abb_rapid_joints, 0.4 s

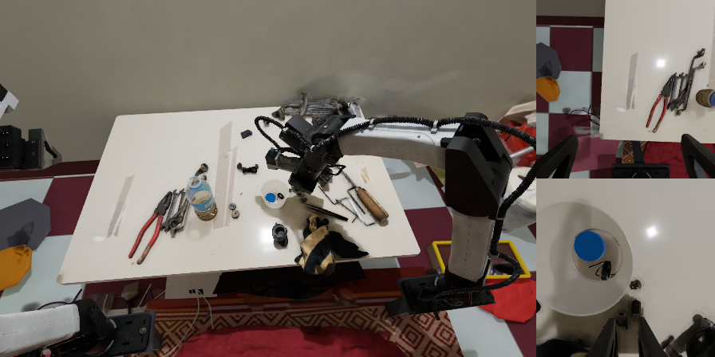R joints 44 118 89 -49 -4 -15, 307 -87 56, 10 20 -97, 86 -50 -1, 20. L joints 13 77 98 -85 6 12, 273 445 307, 45 -1 -89, 0 -100 0, 94. Camera -77 43 691, 55 -7 -83, -12 -99 0
T_ROB_R: MoveAbsJ [44.2,118.0,89.5,-49.4,-3.8,-15.1], vmax, fine, tool0;
T_ROB_R: g_MoveTo 20.0;
T_ROB_L: MoveAbsJ [12.9,77.2,98.2,-84.8,6.1,11.8], vmax, fine, tool0;
T_ROB_L: g_MoveTo 94.0;

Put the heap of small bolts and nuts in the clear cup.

T_ROB_R: MoveAbsJ [42.7,116.1,84.9,-44.7,-3.4,-13.7], vmax, fine, tool0;
T_ROB_R: g_MoveTo 19.6;
